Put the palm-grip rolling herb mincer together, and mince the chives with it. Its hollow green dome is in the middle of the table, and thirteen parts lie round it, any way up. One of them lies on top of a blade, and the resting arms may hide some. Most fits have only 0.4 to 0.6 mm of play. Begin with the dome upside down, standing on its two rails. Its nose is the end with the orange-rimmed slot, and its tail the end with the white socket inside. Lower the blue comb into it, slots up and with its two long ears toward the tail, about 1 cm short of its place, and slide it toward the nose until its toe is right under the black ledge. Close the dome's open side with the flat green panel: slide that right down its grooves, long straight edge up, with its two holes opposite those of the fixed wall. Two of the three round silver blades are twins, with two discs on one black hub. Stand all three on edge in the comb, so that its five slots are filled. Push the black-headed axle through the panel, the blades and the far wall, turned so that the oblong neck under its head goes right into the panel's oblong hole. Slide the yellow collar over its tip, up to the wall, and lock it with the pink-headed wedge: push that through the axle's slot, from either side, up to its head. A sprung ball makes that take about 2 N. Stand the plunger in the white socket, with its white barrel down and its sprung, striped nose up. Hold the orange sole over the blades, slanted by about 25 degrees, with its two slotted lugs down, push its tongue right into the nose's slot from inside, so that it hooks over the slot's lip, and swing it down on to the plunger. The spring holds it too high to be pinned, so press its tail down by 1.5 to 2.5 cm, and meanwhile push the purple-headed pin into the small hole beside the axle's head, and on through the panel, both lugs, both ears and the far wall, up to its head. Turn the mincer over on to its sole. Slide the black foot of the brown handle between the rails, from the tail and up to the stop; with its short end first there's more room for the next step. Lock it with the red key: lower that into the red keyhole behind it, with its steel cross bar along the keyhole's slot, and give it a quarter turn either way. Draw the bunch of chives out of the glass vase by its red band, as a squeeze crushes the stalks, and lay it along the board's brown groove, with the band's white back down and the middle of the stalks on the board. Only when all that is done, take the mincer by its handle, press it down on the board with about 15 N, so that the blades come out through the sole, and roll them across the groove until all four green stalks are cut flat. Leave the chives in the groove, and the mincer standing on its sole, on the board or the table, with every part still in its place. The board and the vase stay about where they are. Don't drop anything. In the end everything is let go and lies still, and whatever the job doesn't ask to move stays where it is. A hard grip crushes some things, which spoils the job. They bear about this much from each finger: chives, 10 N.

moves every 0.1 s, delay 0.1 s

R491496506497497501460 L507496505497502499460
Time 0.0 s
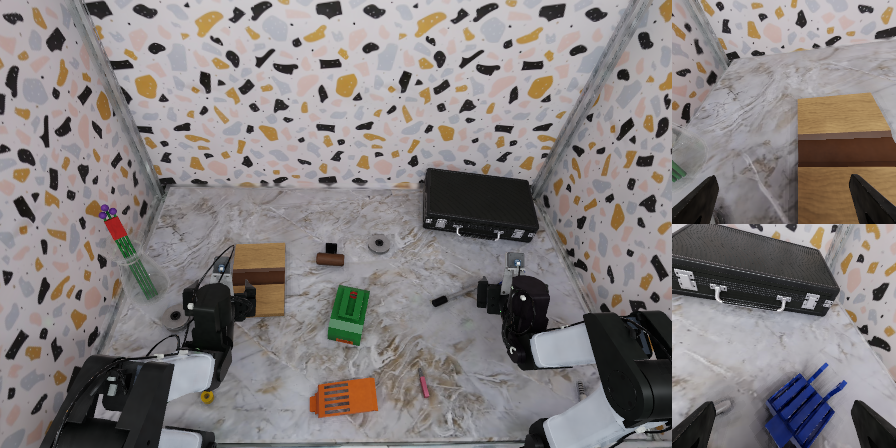C548 R607692380526539588596478481098 L442689373482536592598516513098

R482492512495494502460 L514493511495505499460
R465477519490489504471 L526479517490509498470
R452462523488485505491 L537467521487512497490
R446452511484483506495 L543459510482514496495
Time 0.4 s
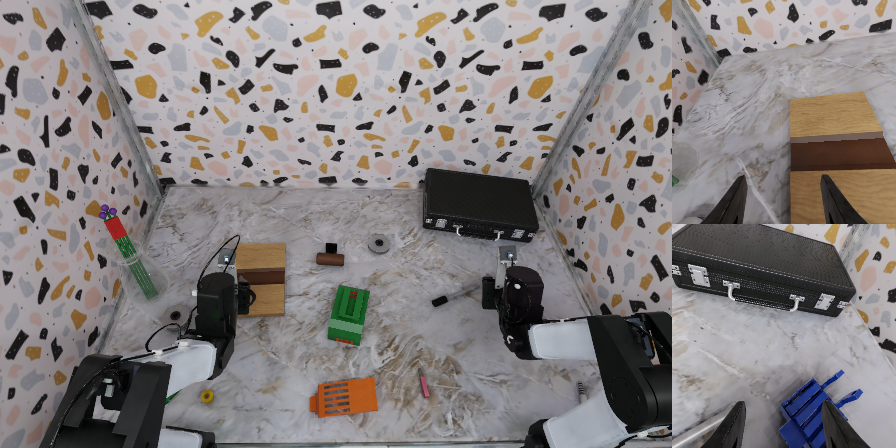C548 R601690384521545587597477489053 L446686377486542590598517507052

R447456494478482506500 L542462496477515496500
R453464471473483505500 L536469475473514497500
R457466457472484504500 L531472461471514498500
R464467443472486504500 L526473448471513499500
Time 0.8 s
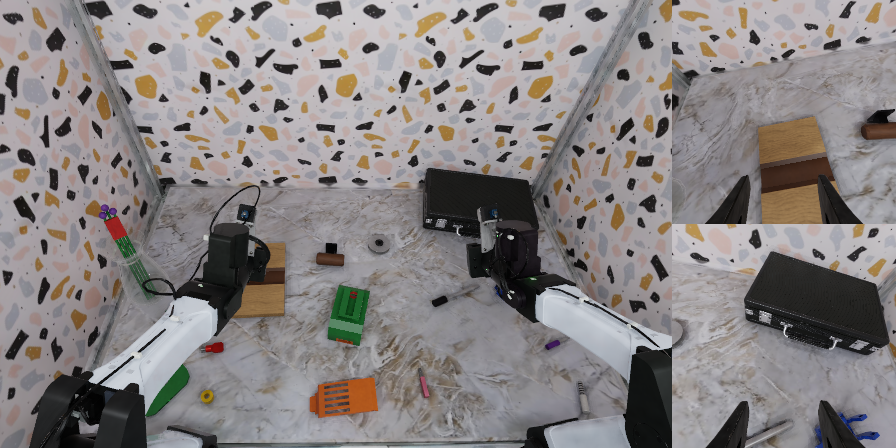C548 R585669387502555584598482509050 L460667381502553585599513490050

R470465435473486503500 L521470440472512499500
R479465426474488503500 L514471433473511500500
R484465421476489503500 L509471428474510500500
R491468416477490502500 L503475425476509500500
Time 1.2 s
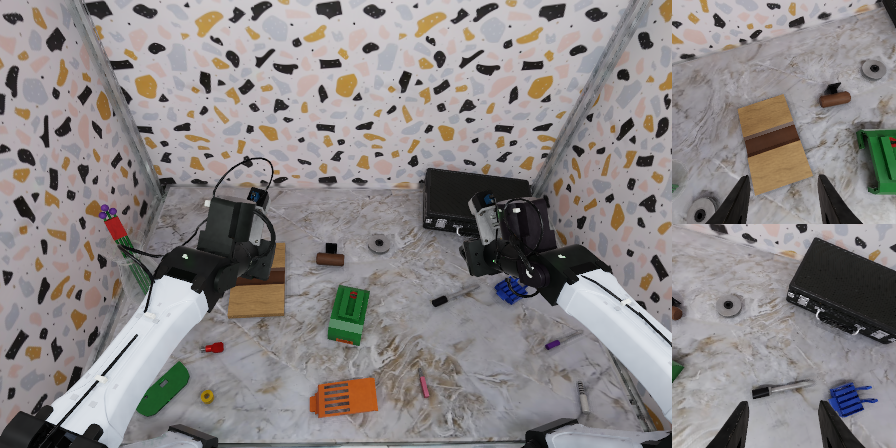C548 R574655373489570571596488526050 L467653368513569571597508475050

R496471414478490502500 L500477423477508500500
R500479425481492501500 L497484434481506500500
R502486437483494501500 L497489445484504500500
R502495457487496500500 L497497463488502501500
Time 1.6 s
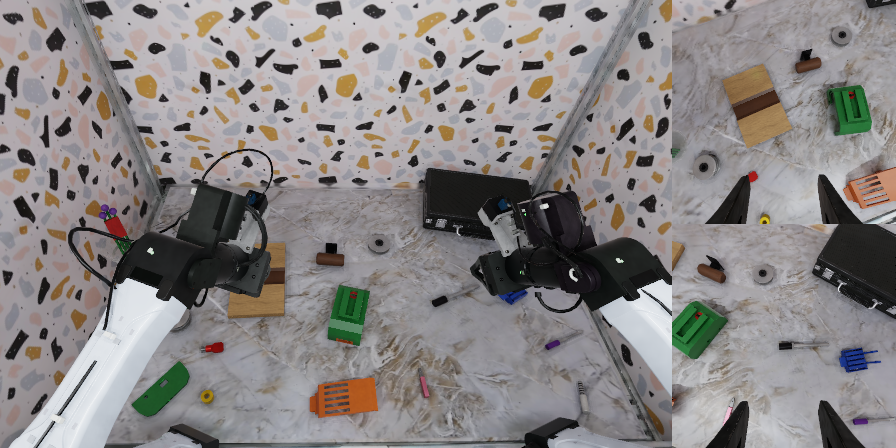C548 R572643351481580556593495538050 L468643349519581556594502466050

R502499473491498500500 L498501477492501501500
R501500483495499501500 L498500487495500500500
R500497489497500502500 L499499492
R499495492 L500497495
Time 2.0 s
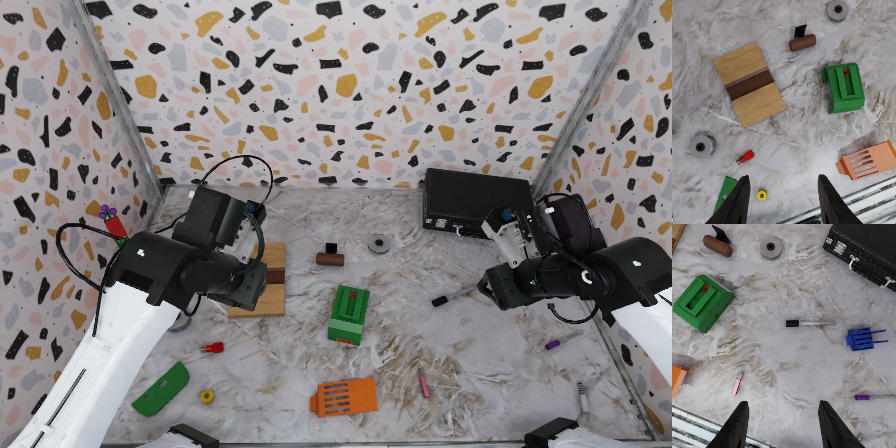C548 R573644346482585550592497539050 L468644344518585550594501465050

R499494493 L500496496
R499494494 L500496498
R499494496 L500497498
R499496498 L500498499
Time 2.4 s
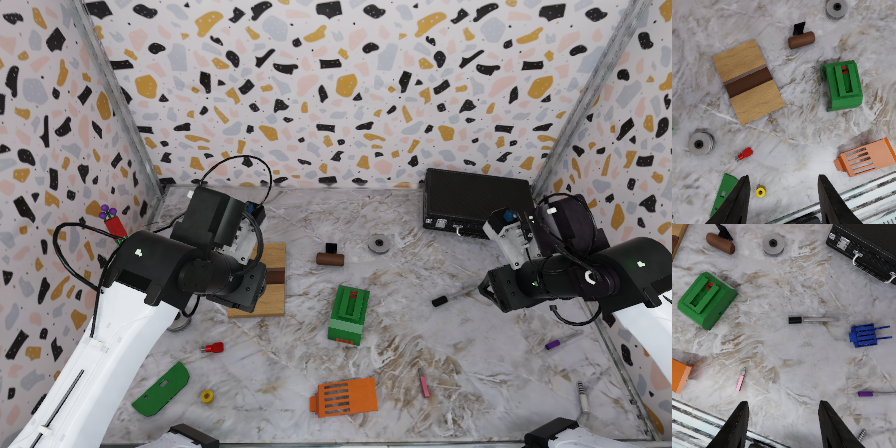C548 R573643344481585549592499539050 L468644343518585550594500466050

R499498500
hold
hold
hold
L506503508500500500540
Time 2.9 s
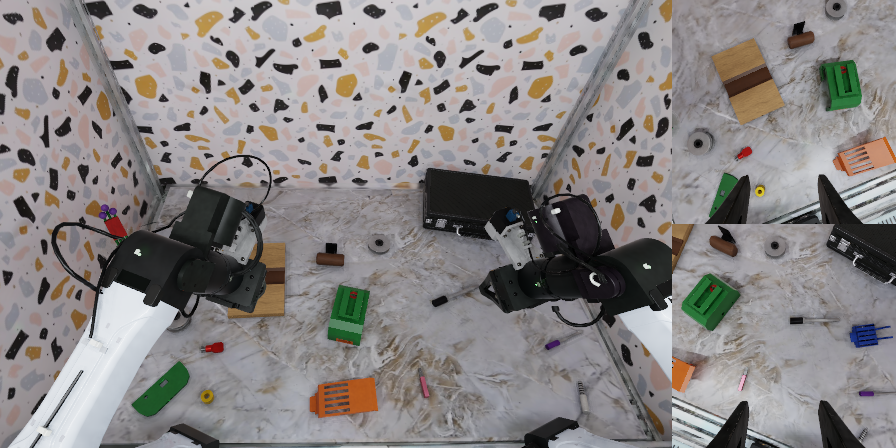C548 R573642344480585549592499539050 L468643343519585549594499466050

L512507515500499500540
L521514524500498500527
L527520531500497500507
L529523535500496501500
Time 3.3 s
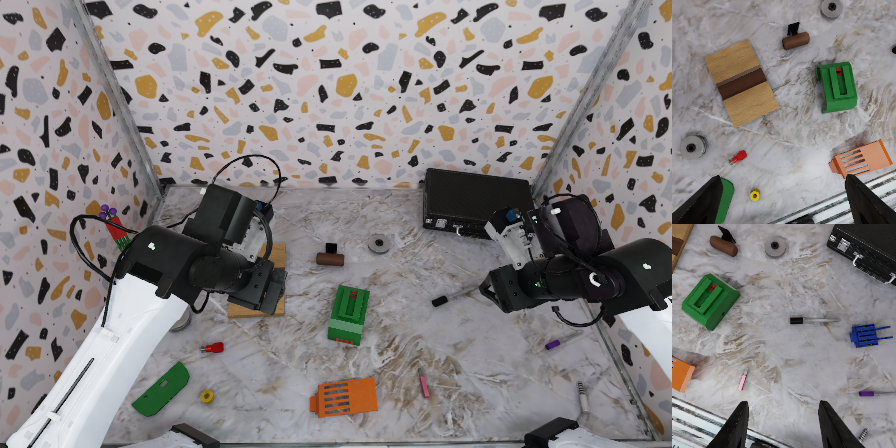C548 R573642344480585549592499539050 L474646347520586548594498465095

L519519527500496501500
L519522526500495501500
L522524525501495501500
L528530526500495502500
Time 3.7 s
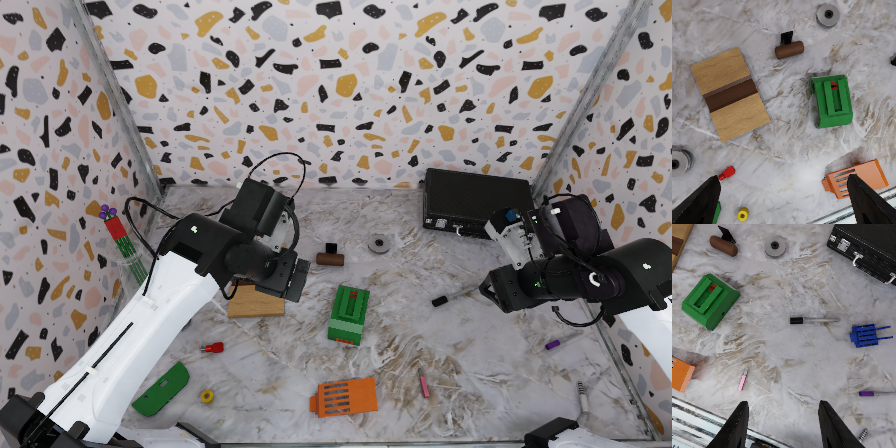C548 R572643344480585549592499539050 L480650353520586547594497467095

L523529523500496503500
L522529522501495502500
L524529520501495502500
L529534521501495502500
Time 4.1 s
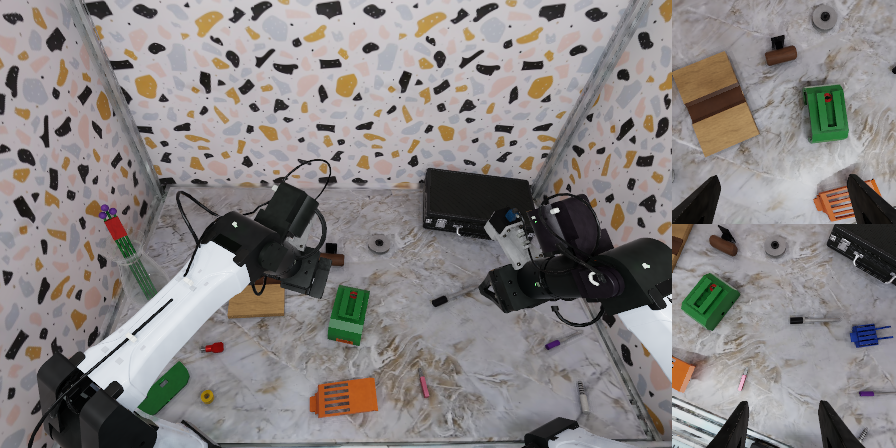C548 R572643344480585549592499539050 L490657358519586547595497469095

L523531518500495502500
L522533516501495502500
L523533514502494502500
L528538514502495502500
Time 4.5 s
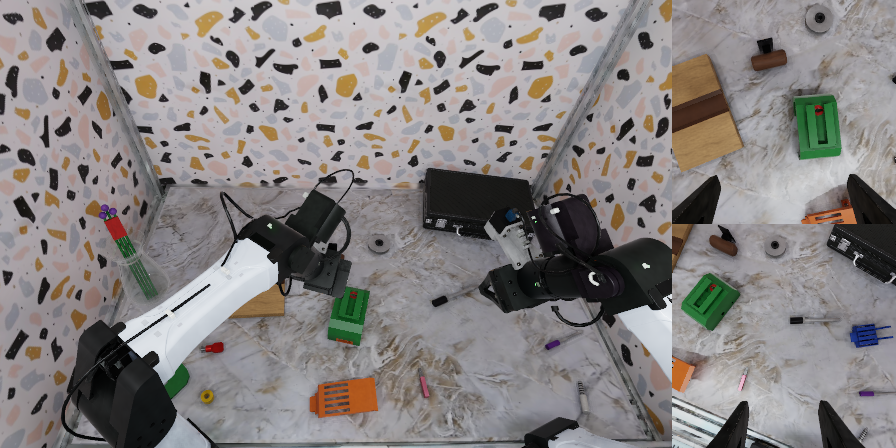C548 R572643344480585549592499539050 L497664362518587547595496471095

L523535512501495503500
L520534511501495503500
L517531509502495502500
L517530507502495502500
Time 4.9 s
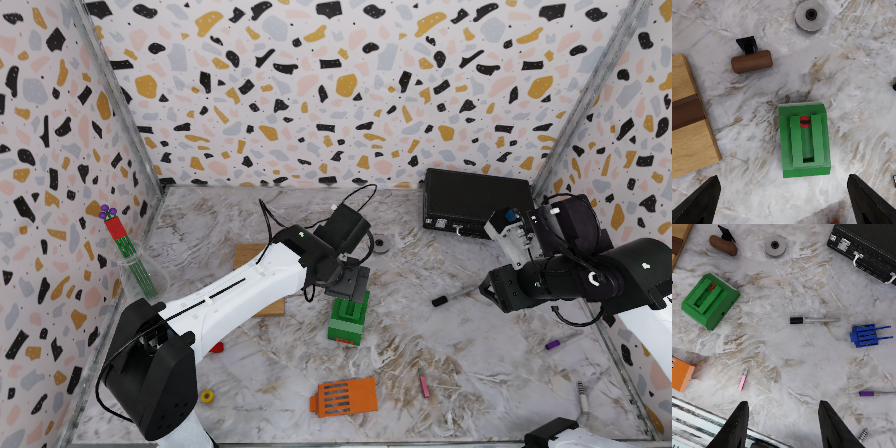C548 R572643344480585549592499539050 L506672364516587547596497473095

L514530506501496503500
L510528506501496503500
L505523505501497503500
L503521504501497503500
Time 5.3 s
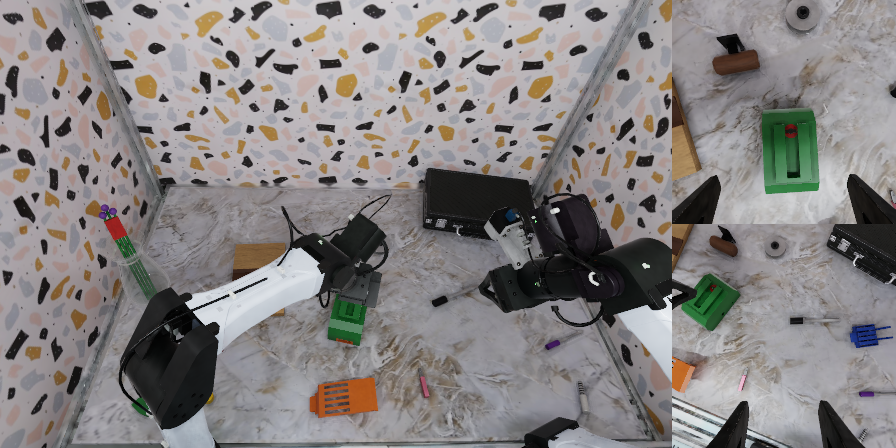C548 R572643344480585549592499539050 L512678365516587547597496474095

L502520502501497504500
L502522502501498504500
L502523501500498505500
L501523501500498505500
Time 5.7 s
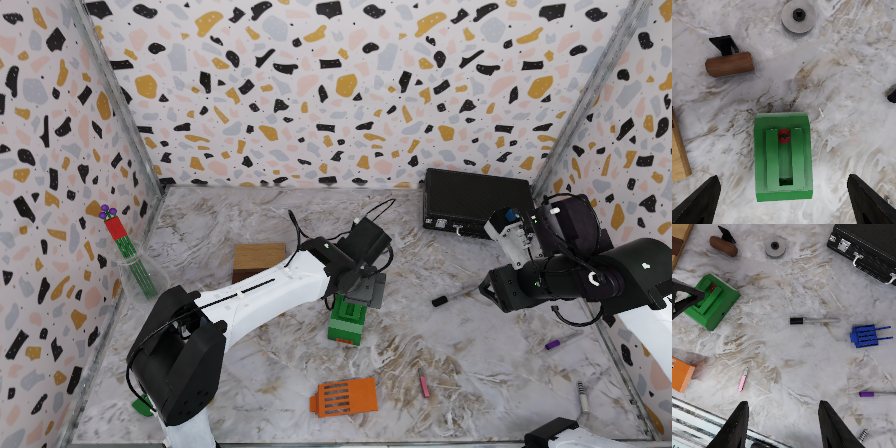C548 R572643344480585549592499539050 L514679365517586549597495475095

L501523501500498505500
L500519501500498504500
L498517502500498504500
L496516502500498504500
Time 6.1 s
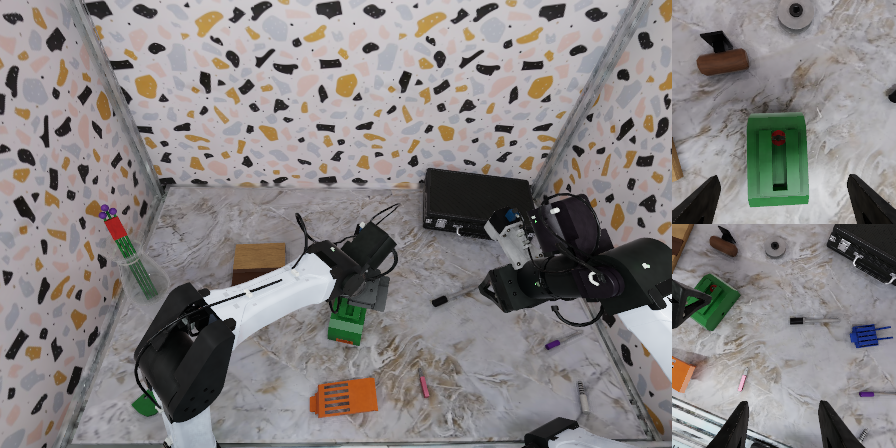C548 R572643344480585549592499539050 L516681365516586548597495476095

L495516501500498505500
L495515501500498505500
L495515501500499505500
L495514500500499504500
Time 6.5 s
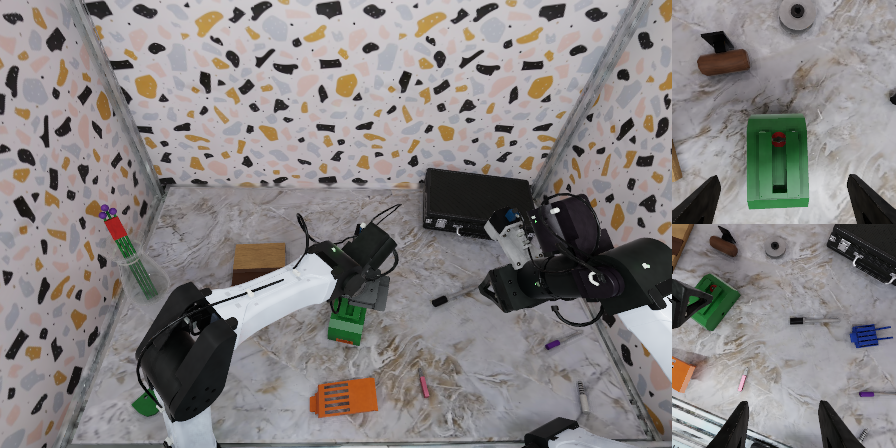C548 R572643344480585549592499539050 L516682365515586549597496477095

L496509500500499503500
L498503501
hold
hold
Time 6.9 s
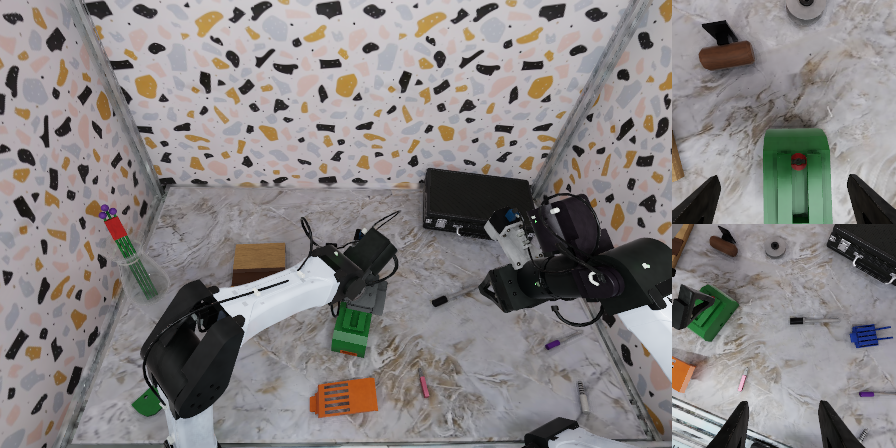C548 R572643344480585549592499539050 L515686365512587549597500478095

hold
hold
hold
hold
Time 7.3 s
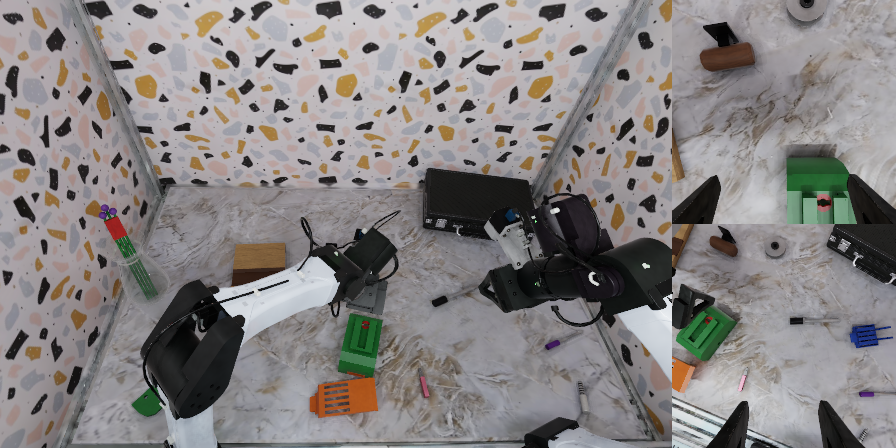C548 R572643344480585549592499539050 L515686366512586549597500478095

hold
L505504495496501501500
L510509491492501501500
L515514486488501502500
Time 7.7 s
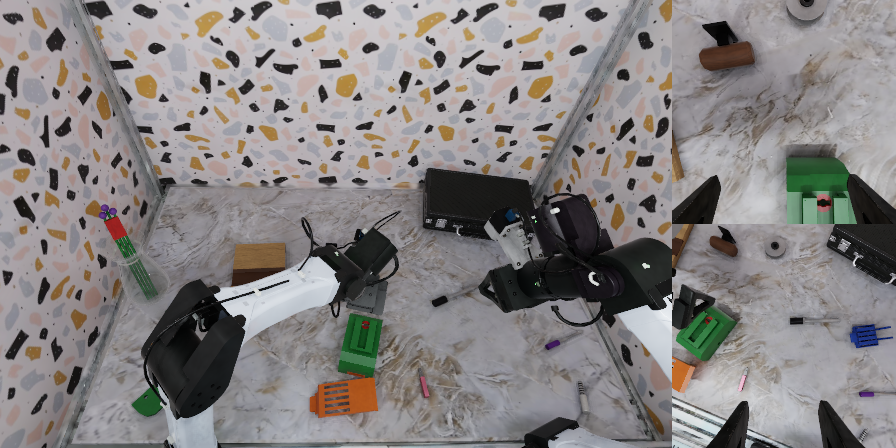C548 R572643344480585549592499539050 L515686365511587548597500478095

L516514483486501502500
L513512481486501502500
L509509482487501502500
L506507483489500501500
